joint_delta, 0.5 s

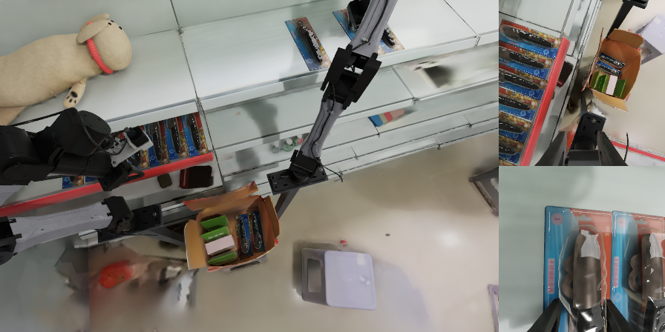R joints -41 111 138 -89 -8 -44, 337 -560 322, 44 -18 -88, 4 -98 22, 41. L joints -69 49 75 -90 1 1, 55 162 271, 15 -40 -90, -94 -34 0, 30. Camera -233 -52 816, 37 -10 -92, -27 -96 0

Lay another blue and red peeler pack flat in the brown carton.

R466476500492437476459 L500500500500500500499
